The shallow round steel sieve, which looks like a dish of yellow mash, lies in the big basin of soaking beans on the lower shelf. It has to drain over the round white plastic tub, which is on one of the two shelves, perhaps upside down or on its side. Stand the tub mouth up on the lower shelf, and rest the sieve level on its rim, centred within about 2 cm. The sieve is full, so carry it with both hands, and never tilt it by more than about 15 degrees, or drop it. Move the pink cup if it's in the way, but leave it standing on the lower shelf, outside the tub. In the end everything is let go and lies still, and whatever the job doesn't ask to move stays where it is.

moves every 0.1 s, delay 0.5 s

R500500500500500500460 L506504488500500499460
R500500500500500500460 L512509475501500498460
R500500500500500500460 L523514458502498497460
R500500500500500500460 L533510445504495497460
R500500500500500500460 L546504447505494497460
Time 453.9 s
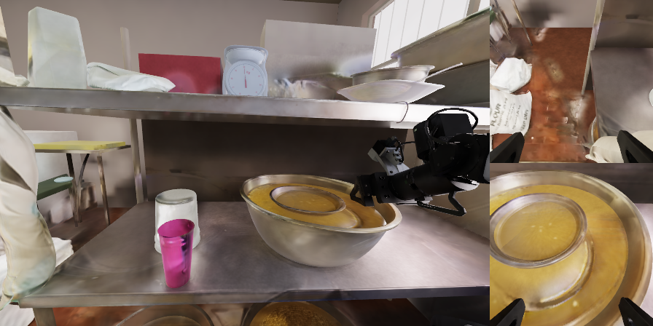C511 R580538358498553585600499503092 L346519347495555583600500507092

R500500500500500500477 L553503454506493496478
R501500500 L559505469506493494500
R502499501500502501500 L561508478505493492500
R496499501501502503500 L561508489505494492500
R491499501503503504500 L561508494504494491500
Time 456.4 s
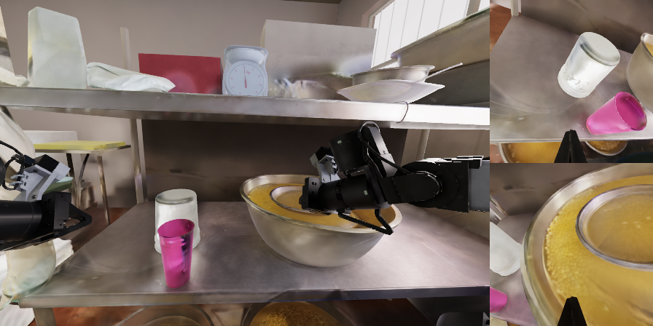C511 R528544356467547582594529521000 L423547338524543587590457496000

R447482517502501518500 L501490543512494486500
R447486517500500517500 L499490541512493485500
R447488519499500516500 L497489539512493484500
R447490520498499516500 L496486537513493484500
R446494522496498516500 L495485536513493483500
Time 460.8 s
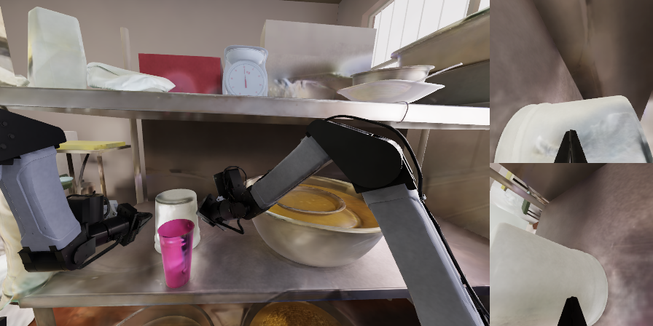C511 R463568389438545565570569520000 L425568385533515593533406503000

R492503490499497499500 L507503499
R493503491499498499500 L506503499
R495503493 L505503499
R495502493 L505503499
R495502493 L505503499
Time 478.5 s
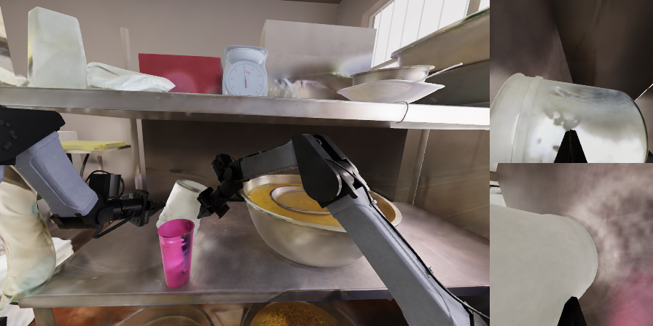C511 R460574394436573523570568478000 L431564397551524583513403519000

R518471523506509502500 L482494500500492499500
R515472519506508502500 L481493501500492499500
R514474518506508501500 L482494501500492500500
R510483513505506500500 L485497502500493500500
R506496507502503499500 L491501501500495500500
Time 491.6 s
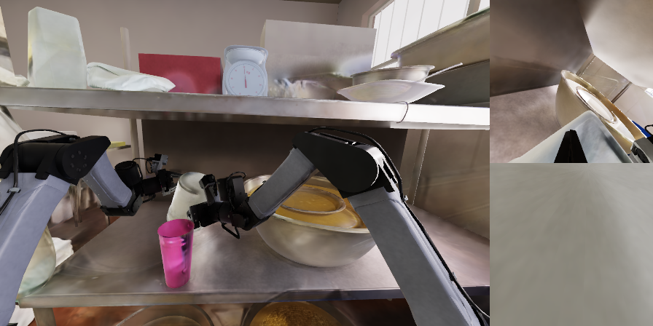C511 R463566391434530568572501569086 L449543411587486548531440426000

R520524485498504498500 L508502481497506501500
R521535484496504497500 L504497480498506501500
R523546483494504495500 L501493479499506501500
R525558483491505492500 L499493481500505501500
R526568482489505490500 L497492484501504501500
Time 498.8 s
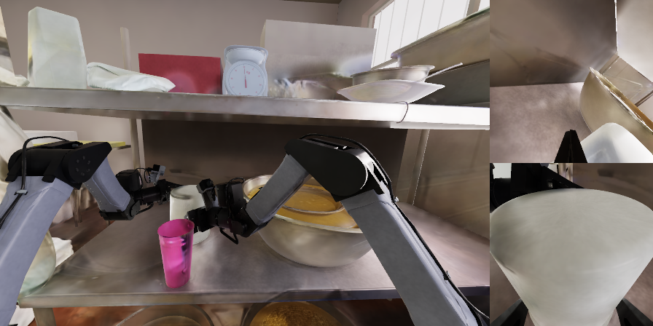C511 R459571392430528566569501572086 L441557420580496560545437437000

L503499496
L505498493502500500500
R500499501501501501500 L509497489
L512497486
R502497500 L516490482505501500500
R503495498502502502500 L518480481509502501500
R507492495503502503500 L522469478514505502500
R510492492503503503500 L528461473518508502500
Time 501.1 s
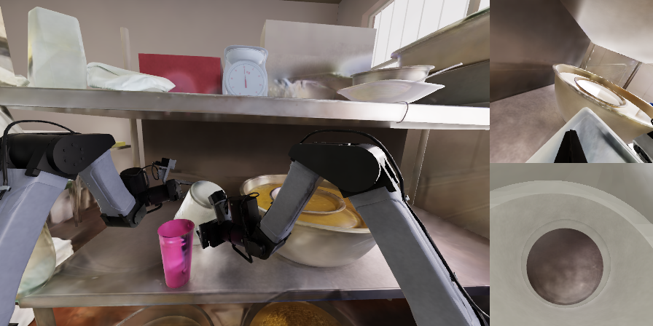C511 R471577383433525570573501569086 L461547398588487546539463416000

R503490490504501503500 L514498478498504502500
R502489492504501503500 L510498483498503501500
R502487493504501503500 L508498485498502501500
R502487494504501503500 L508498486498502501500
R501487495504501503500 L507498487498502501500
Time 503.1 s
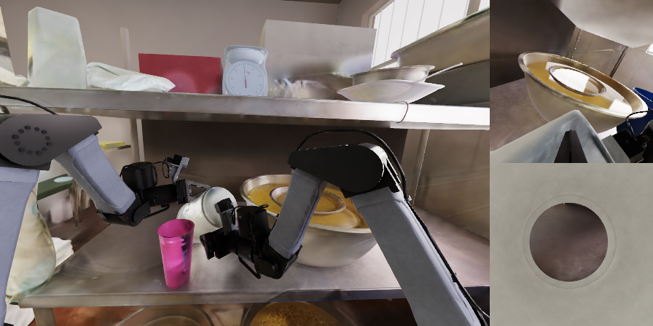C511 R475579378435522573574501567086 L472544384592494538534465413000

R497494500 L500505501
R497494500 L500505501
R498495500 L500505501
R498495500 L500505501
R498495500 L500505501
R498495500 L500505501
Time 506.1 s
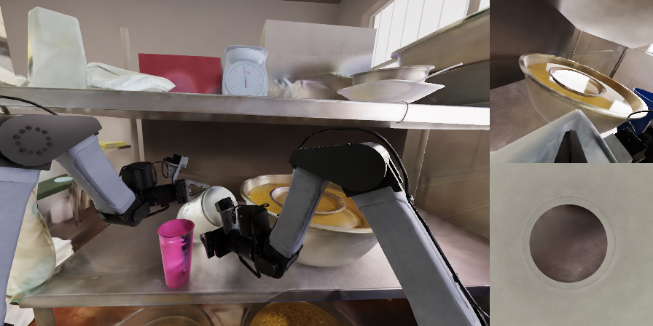C511 R476578377434520573574501567086 L472544384592494539534465413000

R531551474484503485500 L499487502505501500500
R531557474482503482500 L499484502506501499500
R532564474479503480500 L499482501507501499500
R529566477478504479500 L500480501508501499500
R528569479478504479500 L500479501509501499500
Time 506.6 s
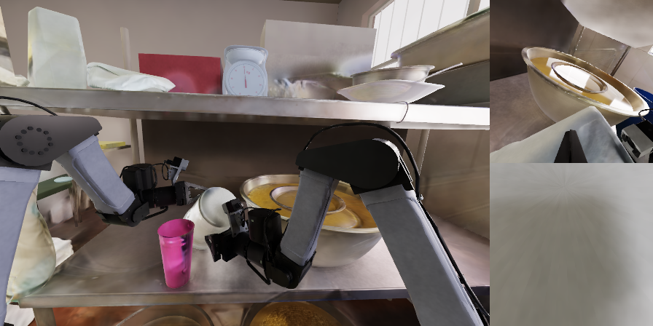C511 R481575371433517572573501568086 L471548385592498539535460415000

R528569480479504480500 L500481500508500499500
R529570481481504482500 L499484499507500499500
R534573478481505481500 L499486499506500499500
R537576476480505481500 L499486499506500499500
R541575473480505479500 L500487499505499499500
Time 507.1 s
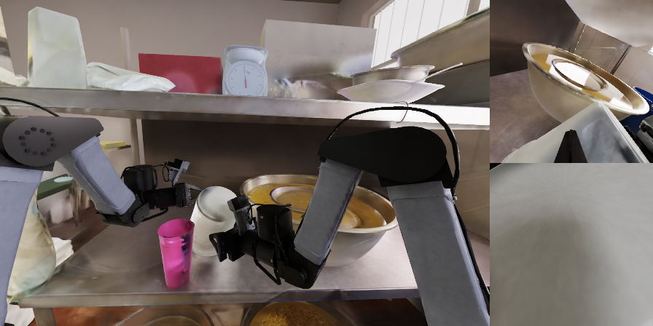C511 R484570367432518571572501569086 L471548386592498538534459415000

R544577471478506478500 L500489500504499499500
R544574471478506477500 L499491500503499500500
R544573472477506475500 L499493501
R540567478478506477500 L499495501
R537564482478507478500 L500499502
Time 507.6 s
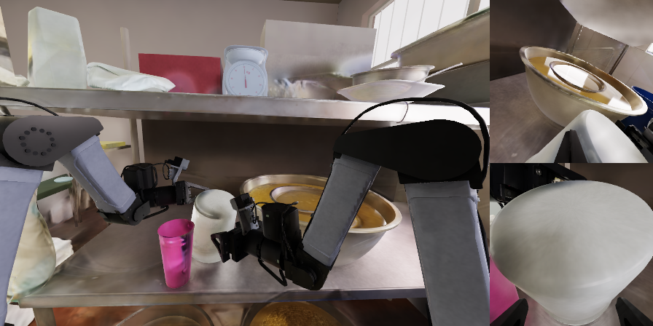C511 R487568363431517570571501570086 L471547385593497537533462414000

R533575485477507477500 L499502502
R530589487476507475500 L500503501
R529600489474507473500 L500503501
R528603490474507472500 L500503501
R528601490474507473500 L499503501
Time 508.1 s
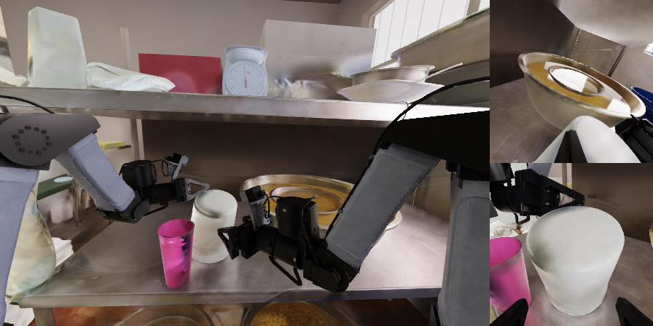C511 R492557357429511570570502571086 L471544385593495537533465412000

R528599491475507473500 L499503501
R526593491476506475500 L500503501
R521578494480505478500 L500502501
R517558495484504483500 L500503501
R512540496489503487500 L500502501
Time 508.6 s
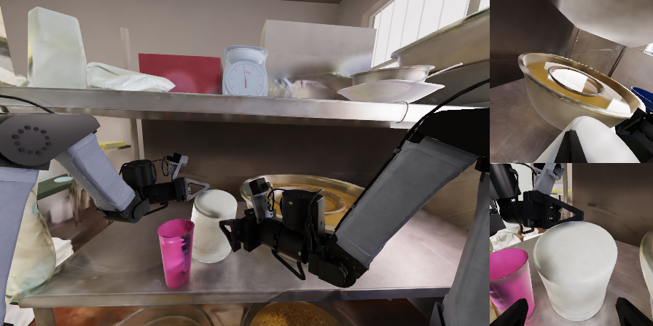C511 R493556356429511570570502571086 L471544385593495537533465412000

R509529495492501490500
R506523495494500492500
R505518496495500494500
R503511497496500496500
R501506498498500497500
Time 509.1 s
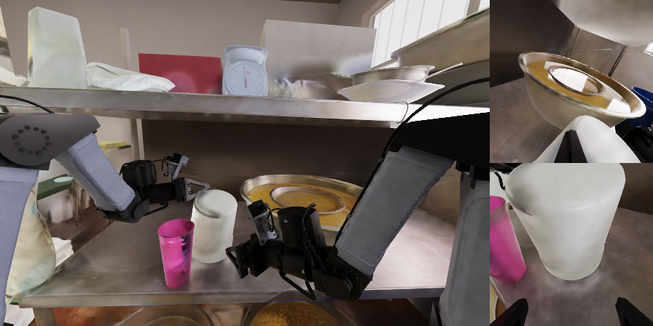C511 R497574354435532569574502568086 L471544385593495537533464413000

hold
R499498500
R499496502
R499495502
R498495501
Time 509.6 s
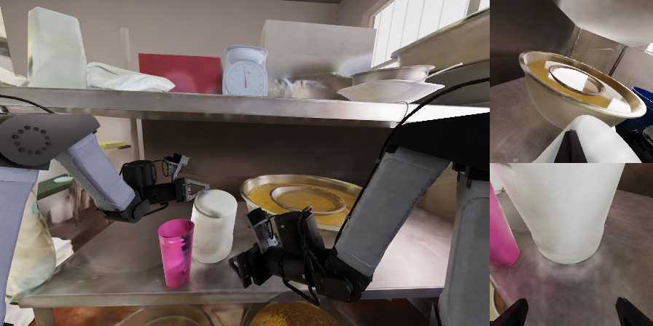C511 R499580353439541568574501567086 L471544385593496537533464413000

R498495501
R498495501
R499495502
R499496501
R498495501
R494492505503499502500 L498501501
R490489509504499504500 L496502502501501499500
R483485515505499505500 L493504505
R477483519506499506500 L491507507
R475484521506499506500 L487513510501502500500
R476485522507499505500 L486520511499503500500
R476486521507499505500 L484523512499504500500
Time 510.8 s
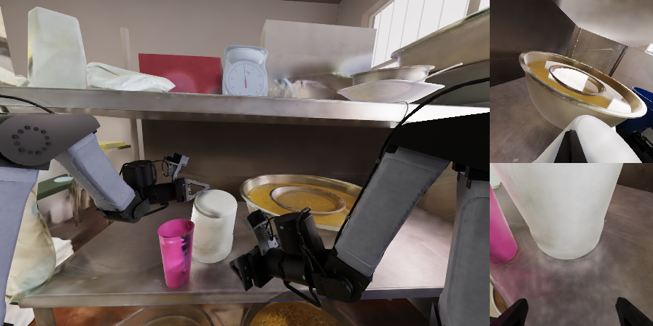C511 R499580354439541568575501567086 L471544385593496537533464413000

R476487521507499505500 L484523512498504499500
R477489521505498504500 L481523514496502498500
R478491520505498504500 L479523516494501497500
R480495519503497502500 L474523522491499496500
R482501517502497501500 L470523527488497495500
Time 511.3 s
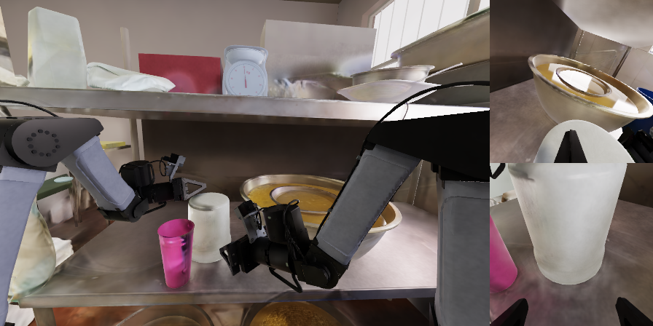C511 R491575361437534570575501567086 L467546391592495539535466413000

R482504517501497500500 L467522531486496494500
R480508517499497499500 L466522532485496493500
R475511521498497498500 L467522534483496493500
R472514524497497497500 L467524535481495493500
R470517528497497496500 L468525535481495493500
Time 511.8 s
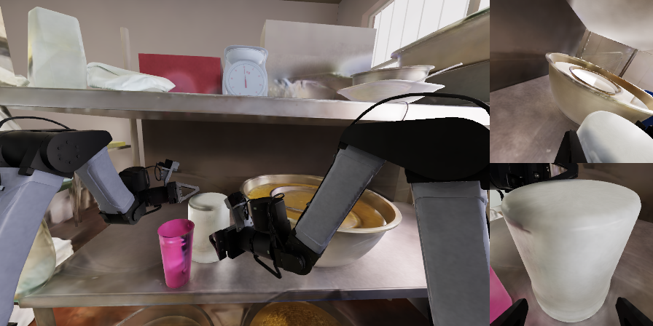C511 R483571369436528572575501566086 L456552402589494544539460417000

R469520529496497495500 L467526535481495492500
R468520530496497495500 L468528534482495493500
R467521529496496495500 L470528532483494493500
R467521529496496495500 L475526526485495494500
R468522529496496495500 L480524521487496495500
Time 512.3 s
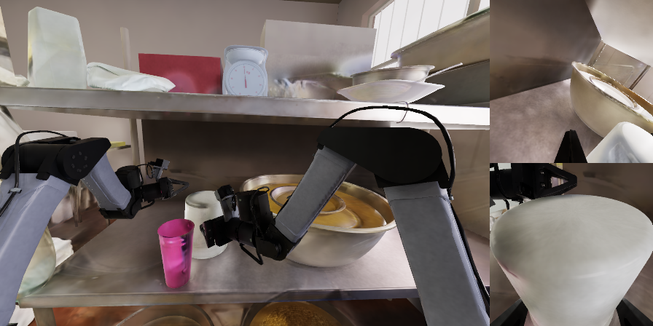C511 R474569378436526572575501566086 L444551415585492552542452423000

R469522528496497496500 L483524517488497495500
R471521526497497496500 L485524514490497496500
R476520521497497497500 L488525510491497496500
R481520517497497497500 L491525506492498497500
R486518513498497497500 L493524504492498497500
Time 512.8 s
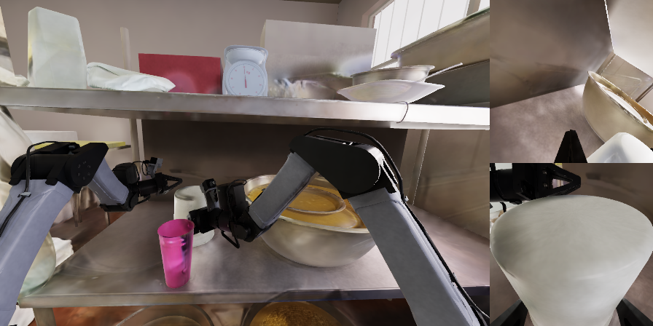C511 R460569392436526572575501566086 L435552427582493557544444430000

R488516512499497498500 L493523504493499497500
R492517507499497498500 L493523504493499497500
R495518504498497498500 L493523503493499497500
R497519502498497498500 L494521502494499498500
R497519502498497498500 L497512501496499499500
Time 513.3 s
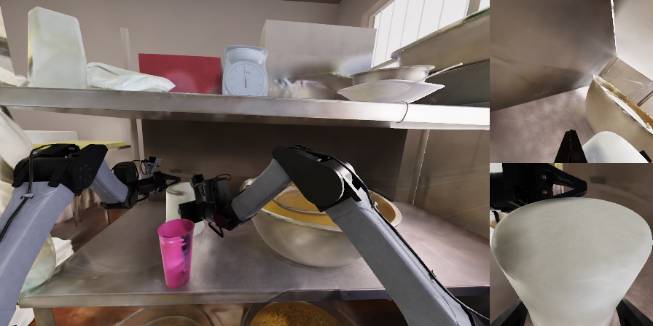C511 R450568401436526572575501566086 L433552430581493559545442432000

R497519502498497498500 L499504500
R497519502498497498500
R498518501498497498500
R499514499499498498500
R499506499
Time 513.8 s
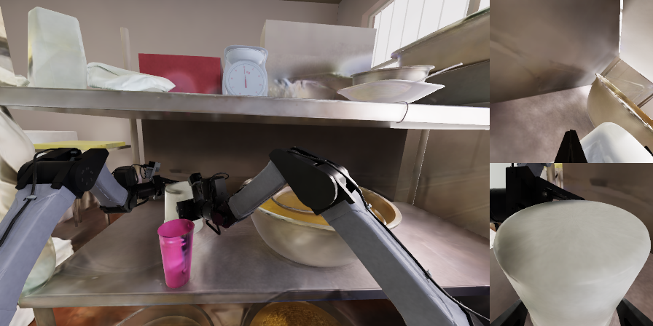C511 R449568402436525572575501566086 L431557431580495560544437436000

R499498499
R499496499
R499496499
R499496499
R499496499
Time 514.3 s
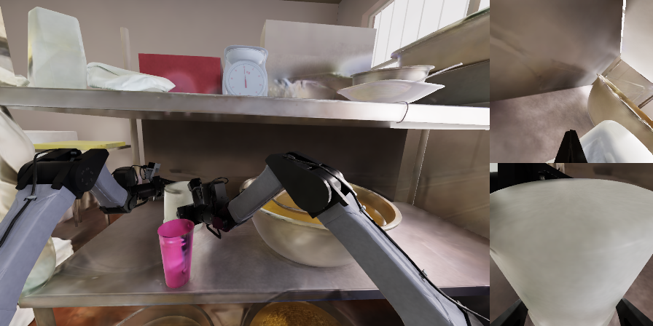C511 R449574403435528570573501568086 L431557431580495560544437436000

R499496499
R499497499
R499497500
R499497500
R500497500 L501498500
R500497500 L502497497
R500497500 L503496495502500500500
R500496500 L506495492
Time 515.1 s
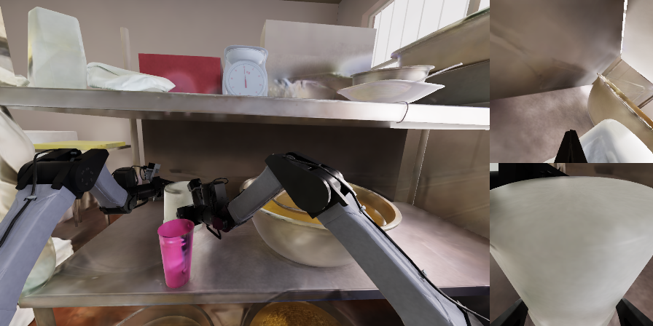C511 R449574403435528570573501568086 L431558431580496560544436437000

R500496501 L508489491505500501500
R501494499 L511479488509502501500
R502493498501500502500 L516469485513504502500
R505492495 L522459480517507503500
R509490492502500503500 L528453474520511504500
R511490489502500503500 L533451470523514504500
R513489488502500503500 L536451468524515505500
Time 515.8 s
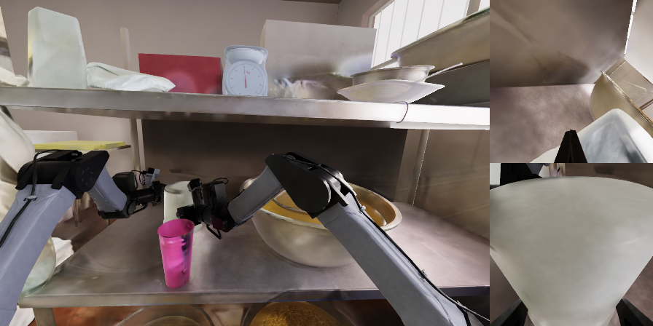C511 R449574403435528570573501568086 L430564429577498563546433442000

R512488488502500503500 L536457467522514506500
R512488488502500503500 L535461466520514507500
R511488488502500503500 L531466469518512506500
R510489490502500503500 L529471472517511506500
R508488492502500502500 L522477477514509505500
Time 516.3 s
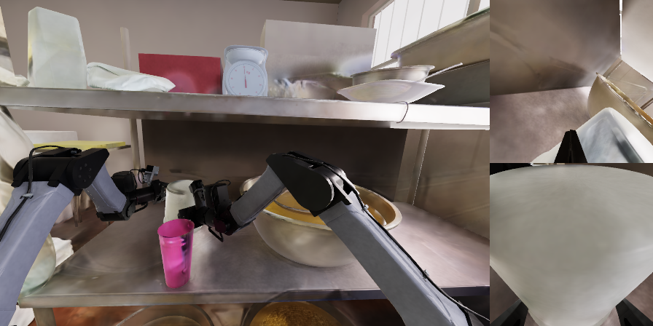C511 R451574401435527571574500568086 L434557424579491561545441433000

R506486494502500502500 L517480482511507505500
R504485496502500502500 L514482485510507504500
R503485497502500503500 L513483487509506504500
R503485497502500502500 L511483488509506504500
R503485497 L511483488509506503500
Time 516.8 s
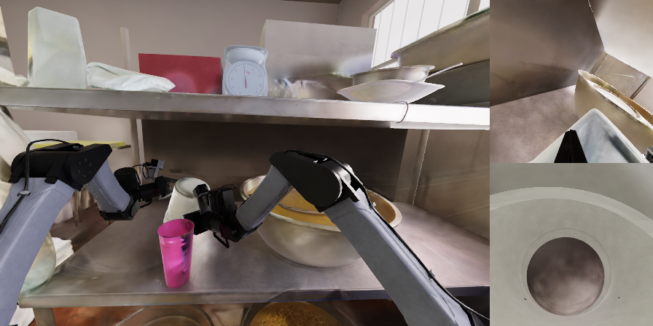C511 R455577397435528571574500568086 L442551417584487553541450423000

R503486497 L511484488509506503500
R503486497 L511484488508506503500
R502486498502500502500 L509485490507505503500
R500487500502500503500 L505488494505503502500
R500489501502500502500 L501493498504501501500
R499490501
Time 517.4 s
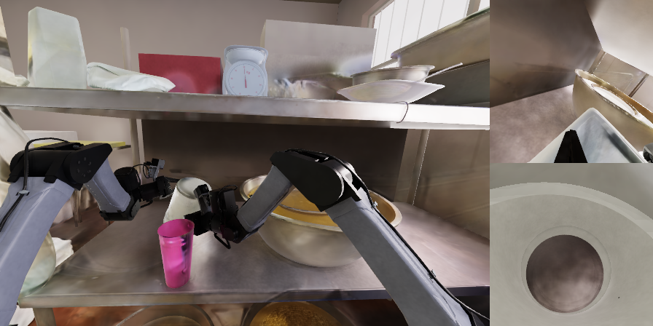C511 R456576396435528571574500568086 L443550416585487551540453421000

R499491501 L499502502
R499492501 L498502502
R499492501 L498503502
R499493501 L499503502
R499493501 L499503502
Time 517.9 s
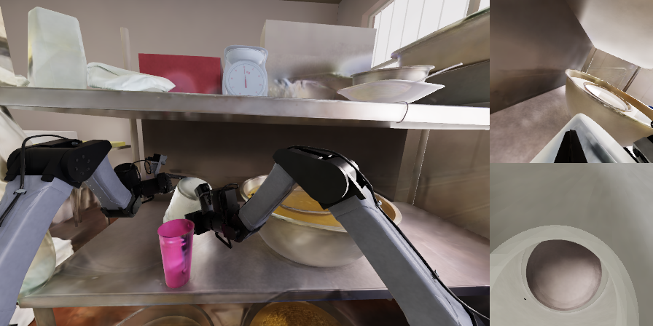C511 R457575396435527571574500568086 L446546413588486546537460416000

R499493501 L499503502
R499493501 L499503502
R499493501 L499503502
R499494501 L499503502
R499494501 L499503502
R499494501 L499503502
R499495501 L500504501
R499496501 L500504501
R500497501 L500505501
R499497501 L500505501
R499497501 L500505501
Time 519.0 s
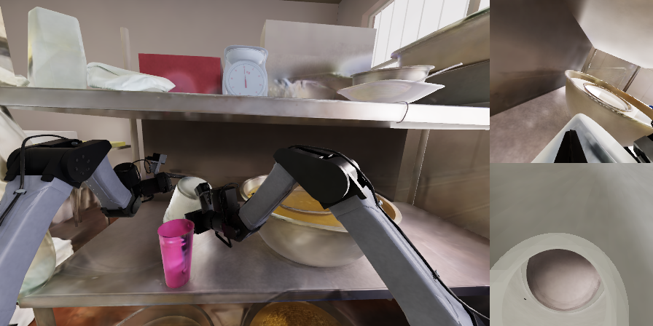C511 R457574396435527571574500568086 L445545413588485546537461416000

R499497501 L500505501
R500497501 L500504501
R500497501 L500504501
R499497500 L500504501
R499498500 L500504501
R499498501 L500504501
R500498501 L500504500
R499498501 L501503500
L501502500
R499498500 L501502499
R500498501 L501502499
R500498501 L501502500
R499498501 L501502500
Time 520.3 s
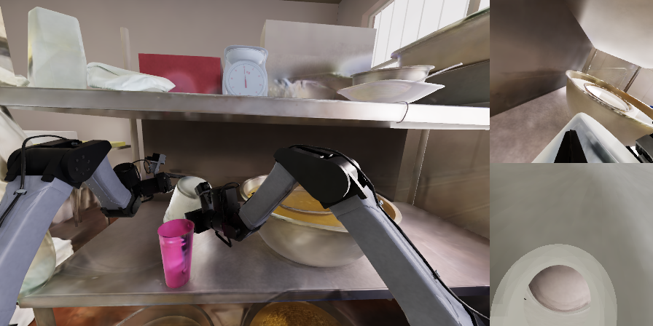C511 R457574396435527571574500568086 L445545413587485546538460416000

R499498500 L501502500
R500497499501500502506 L501502500
R501496499501500502506 L501502500
R505499495
R507504490500499500500 L501500499
R512508481 L502500498
R516512476498498498500 L502499498
R521515472496498496500 L501499498
R524520469493498493500 L500497498
R525526468491498490500 L498496499
R525535468488498488500 L497496500
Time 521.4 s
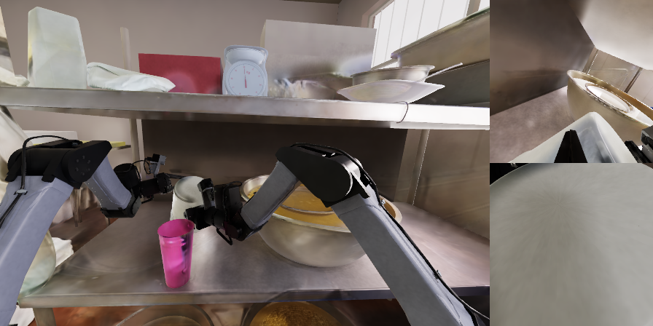C511 R459569396435519573575501566092 L445546414587486547538459417000

R521547472486498486500 L496495501
R518554476485499484500 L496495501
R514558479485499484500 L497495500
R512560481485499484500 L498495500
R510563484485499484500 L499495500
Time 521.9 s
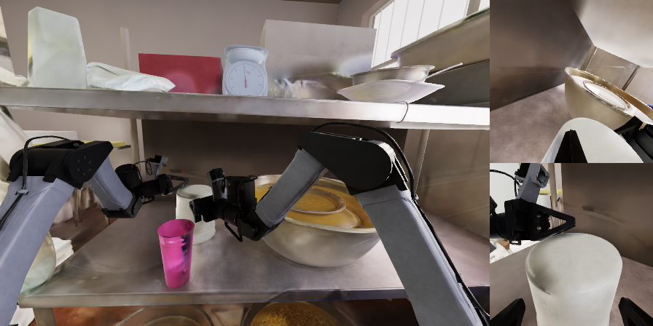C511 R467554388433508574574502567092 L446547413588487545536458417000

R508565487485499484500 L499495500
R507566489485499484500 L499495501
R506565489485499484500 L499495501
R506564489485499484500 L499496501
R506564489485499484500 L499496501
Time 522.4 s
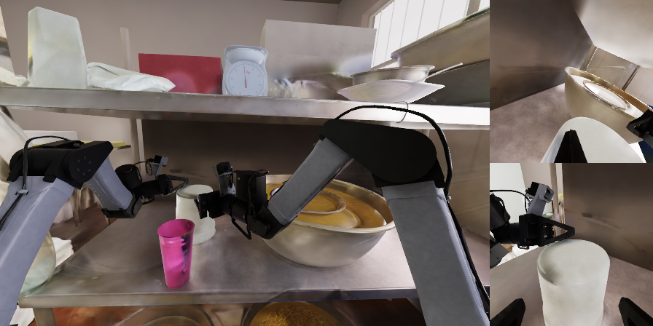C511 R471550384433507574574502567092 L446548413588487545536458417000

R505560490486499485500 L499496501
R503552493487499486500 L499497501
R502544495489499488500 L499497501
R502538497490500490500 L499497501
R502533497492500492500 L499497500
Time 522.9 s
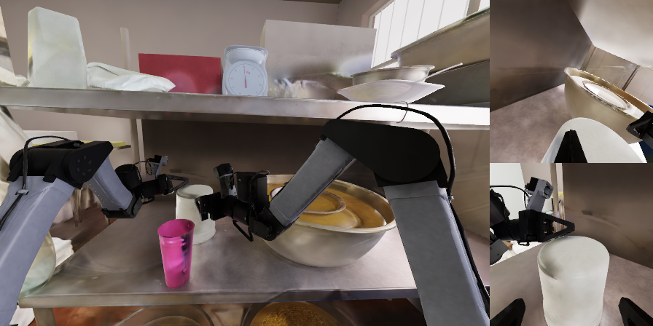C511 R472554383433510573574502567092 L446547413588486545536459416000

R502525498494500494500 L500497500
R501514499496500496500 L500498500
R501505500 L500498500
L500498500
R499496501 L500498500
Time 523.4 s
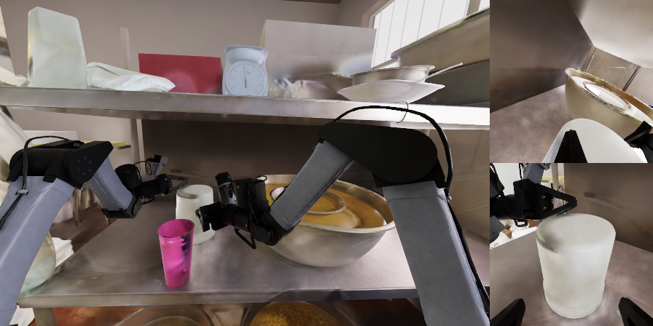C511 R472563381434521572574501568092 L446547413588486546537459417000

R499495501 L500498500
R499495501 L500498500
R499495501 L500498500
R499495501 L500498500
R499495501 L500498500
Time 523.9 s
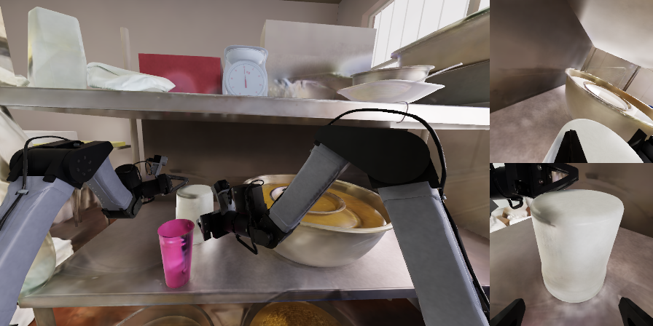C511 R473567380435527571574500568092 L446547413588486546537459417000

R499495501 L500498500
R499496501 L500498500
R495500506500500500494 L495503506496498499500
R491504510499499499494 L489508512491497498500
R485508518 L481513520487496498500
R483515523498500497500 L474518527484494497500
R483517524497500497500 L472524530482493496500
R484515523497501497500 L474534530480493496500
R485511522498501497500 L478543529479494495500
R485509523498501497500 L479548528479494495500
R483510523498501497500 L483544523481495496500
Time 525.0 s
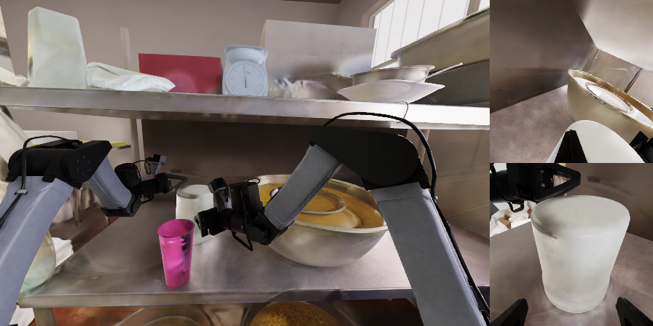C511 R468567384434526570573501569087 L442546416586487549539456419000

R481512524497501497500 L485538519484496496500
R480512524498501497500 L488532514487497497500
R479511523498501497500 L490530512489498497500
R483510519498501498500 L493530509490499498500
R487509516 L495528507491500498500
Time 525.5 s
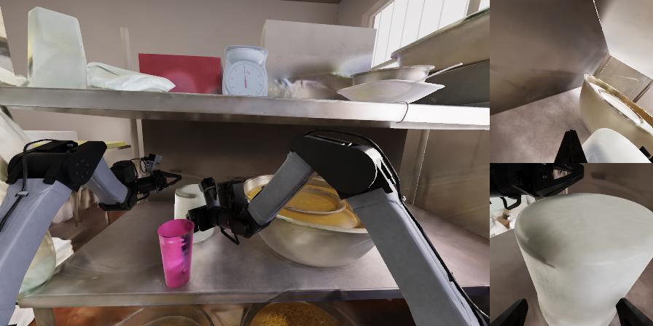C511 R459569392434527570573501569087 L434549425582491557544446429000

R491509513499501498500 L496527505492500498500
R493508512 L496525505493500498500
R497508509499501499500 L500525501494500499500
R499508507500502499500 L503524498494500499500
R502506504500502500500 L510520492496502499500
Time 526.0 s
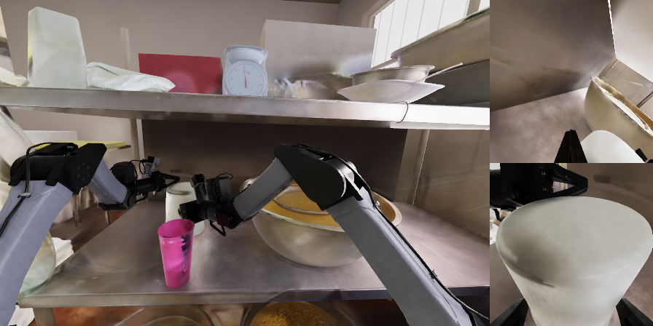C511 R450568401434527570573501569087 L432551428580492559545442432000

R504504503501502501500 L514516487499503500500
R507503500 L518506481504506501500
R511501496502501502500 L525495476508510502500
R514500493502501502500 L531488472511513503500
R516496491503501502500 L536483469514515504500
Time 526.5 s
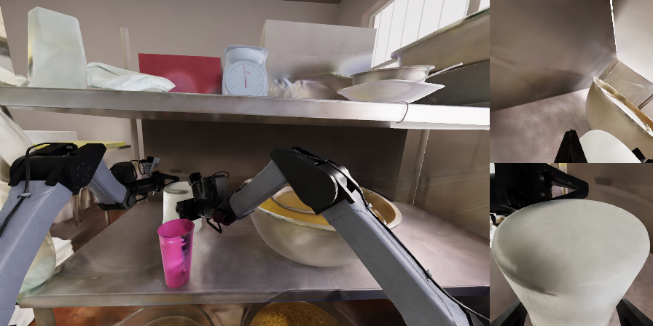C511 R449568402434526570573501569087 L431552428579492561546441434000

R515483491505501505500 L538479466515514505500
R515474490507501507500 L539480464515513506500
R515470490508501508500 L539483464514513507500
R514470490508501508500 L538486465514512507500
R514471491508501508500 L536492465511511507500
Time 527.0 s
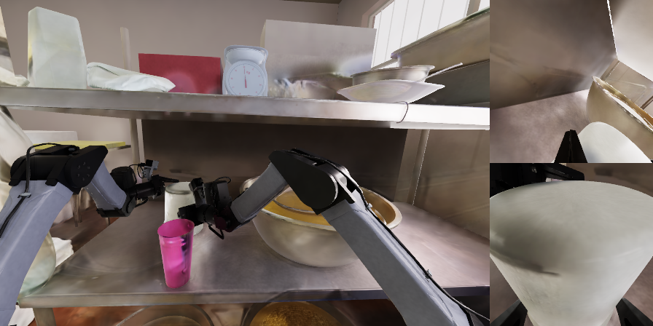C511 R452575400435530570573500568087 L434552424579488560546447429000

R514473491508501508500 L535496465508511507500
R513474491508501508500 L533500467504510506500
R513477491508501508500 L532503468501509505500
R513480491507501507500 L531510471496506505500
R512484491506501506500 L531517474491504506500
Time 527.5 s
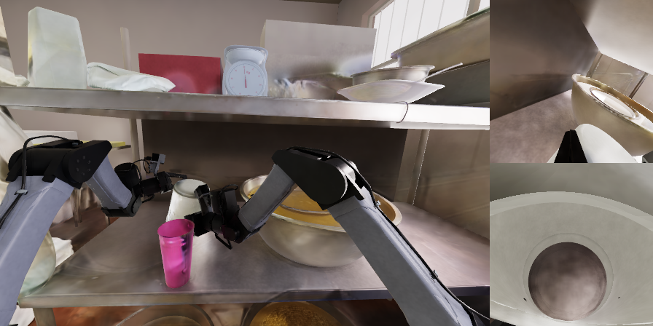C511 R458577394435528570573500568087 L446545414585484550540460418000

R511487492505501505500 L530522475486503507500
R510490493505501504500 L526524478482501508500
R508490494504500503500 L519523482482500507500
R507491495504501503500 L515520485484500505500
R505491496503501502500 L511516488488501504500
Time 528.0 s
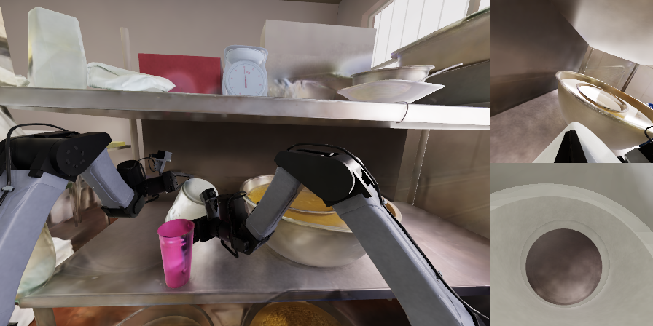C511 R462577390434523571573501568087 L455542404588486545538464415000

R505491497503500502500 L508513490492501503500
R504489498503500502500 L506511492494501502500
R503488499503501502500 L505510494496501501500
R502487499503500502500 L504509495496501501500
R502486500504500503500 L503509495497501501500
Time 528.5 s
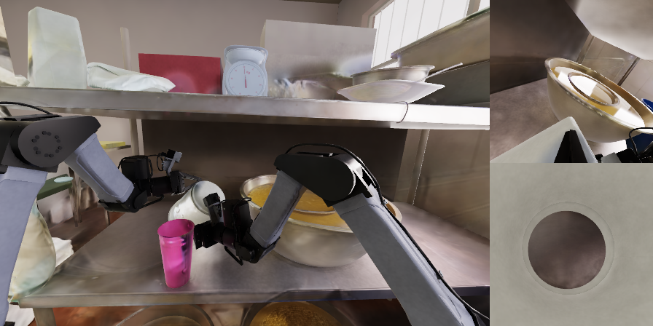C511 R465579388434522571573501568087 L463543397589497545540456420000

R502487500503500503500 L503509495497502501500
R502487500503500503500 L504508495497502501500
R502486500503501503500 L504506495497502501500
R501486501503501502500 L503505496
R500486501503500502500 L502504497
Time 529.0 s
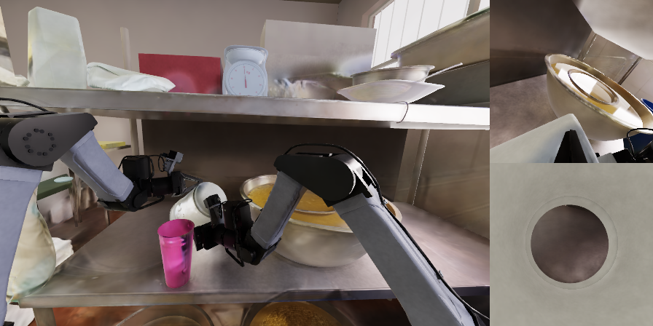C511 R465580387434523571573501568087 L463543397589499546540454421000

R499486502503500503500 L501503498
R499487502503501502500 L501502498
R499489502503500502500 L501502499
R500492502 L501501499
R499492502 L501501499
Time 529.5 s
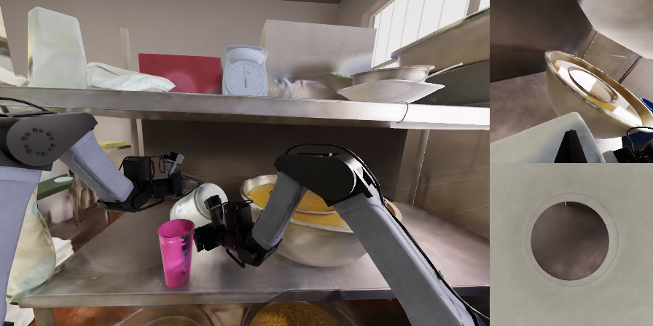C511 R466580387434523571573501568087 L464545396589500546540452422000

R499492501 L500501499
R500493501
R499493501
R499493501
R499493501
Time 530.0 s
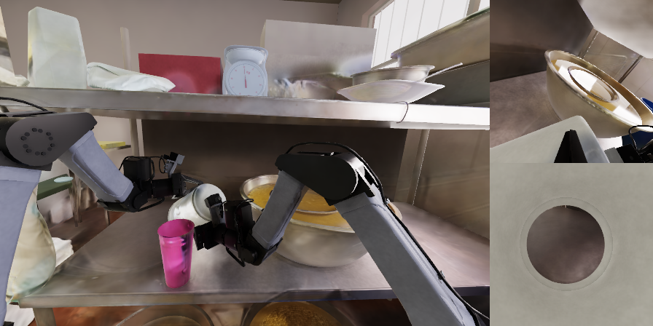C511 R466579387433521572573501568087 L464545396589501545540453422000

R500493501
R499493501
R499494501 L500502499
R499494501 L500502499
R499494501 L500503499
R499495501 L500503499
R499495501 L500502499
R499495501 L500502500
R499495501 L501502500
R499495501 L501502500
R499495501 L501502500
R499495501 L501502500
R499495501 L501502500
R502494499501500502506 L504509498493498501500
R504493497502501503506 L508517496487496503500
R506494494502500503500 L510522492479493504500
R507497493 L512528489473492505500
R511501489500500501500 L514531486468491505500
R514504486499500500500 L515533484465491504500
R517511483497500498500 L517533482467493503500
R518517482495500496500 L517534482469493502500
R519522481492500494500 L515535483474496503500
